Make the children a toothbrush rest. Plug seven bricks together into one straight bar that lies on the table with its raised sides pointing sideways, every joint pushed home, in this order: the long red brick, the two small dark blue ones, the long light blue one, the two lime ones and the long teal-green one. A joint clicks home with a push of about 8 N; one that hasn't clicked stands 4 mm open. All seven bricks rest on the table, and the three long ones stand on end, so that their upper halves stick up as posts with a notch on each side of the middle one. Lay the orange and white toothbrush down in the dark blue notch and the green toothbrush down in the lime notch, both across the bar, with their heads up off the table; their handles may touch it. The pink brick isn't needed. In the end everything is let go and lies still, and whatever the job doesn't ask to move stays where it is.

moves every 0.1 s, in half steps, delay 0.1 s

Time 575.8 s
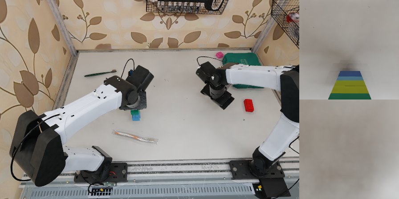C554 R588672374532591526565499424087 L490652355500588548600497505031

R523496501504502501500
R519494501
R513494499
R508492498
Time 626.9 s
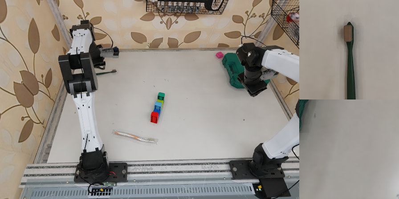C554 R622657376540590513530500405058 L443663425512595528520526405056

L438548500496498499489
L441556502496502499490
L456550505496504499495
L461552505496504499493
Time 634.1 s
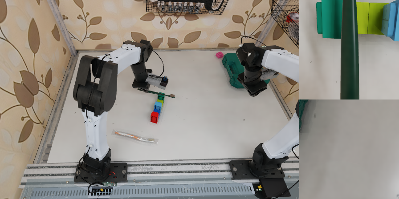C554 R622657376540590513530501405058 L502663380520598503474508404013

L518482491510502499490
L514482493508500498490
L511480495510500499490
L511476498510500499490
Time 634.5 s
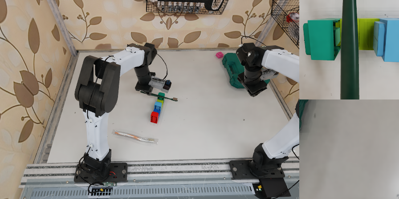C554 R622657376540590513530501405058 L505665377520598501471507405013

L512480496508500498490
L512478496507500500490
L507478497507498500490
L503478499507498500490
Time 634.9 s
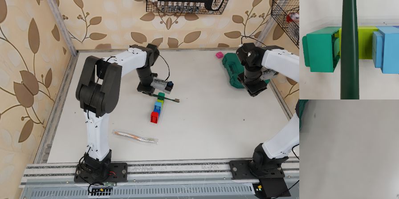C554 R622657376540590513530501405058 L508666376520598501469508405013

L499478502507498500490
L496478502507498500490
L496478502507498500490
L496478502507498500490
L496480502507498500490
L499480502507498500490
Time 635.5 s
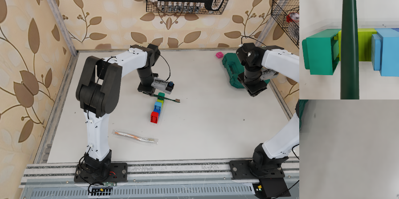C554 R622657376540590513530501405058 L508665376520598502469508405013

L499488502
L500496500
hold
hold
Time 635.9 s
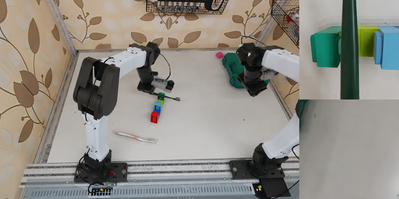C554 R622657376540590513530501405058 L508663376520598505470511405013

hold
hold
L500518500
L499536497500496500490
L499534497
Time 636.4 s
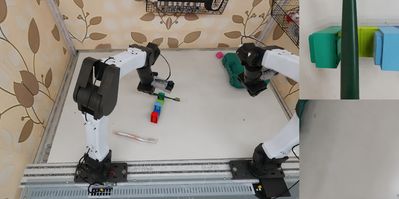C554 R622657376540590513530501405058 L508664376520598505470511405013

L501532503
L503526509
L502524508
L501526506
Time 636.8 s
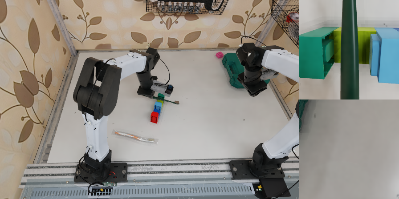C554 R622657376540590513530501405058 L507669375520598505472511405013

L501528506
L501530503
L501524506
L501526503
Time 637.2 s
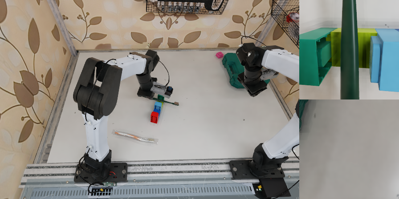C554 R622657376540590513530501405058 L507671375520598506472512405013

L501530503
L499536502
L498538499
L498534499
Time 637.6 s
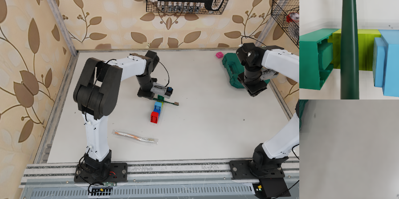C554 R622657376540590513530501405058 L508672376521598507472513405013

L498530499493500503490
L498526499493500503490
L498524499494500501490
L498522499
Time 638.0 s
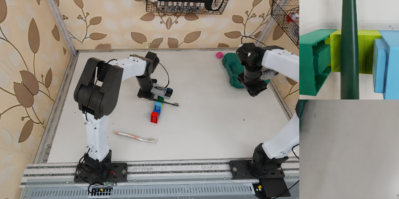C554 R622657376540590513530501405058 L507673375521598507472513405013

L498522499
L498520499494500501490
L499514497
L501504498
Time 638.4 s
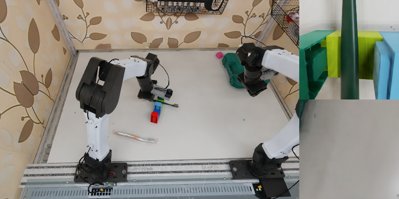C554 R622657376540590513530501405058 L508675375520598506472511405013

hold
hold
L500502500498500499518
L501502498498500499518
L501502498498500499515
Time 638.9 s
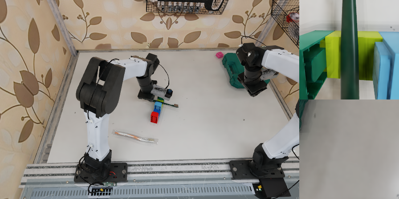C554 R622657376540590513530501405058 L508676375520598505472511405022

L503496499
L502494501
L502496501
L499476502
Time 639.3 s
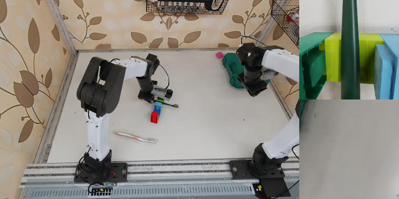C554 R622657376540590513530501405058 L508676375520598505472511405030

L496456502
L496436502
L496420507
L492412504
L487408501
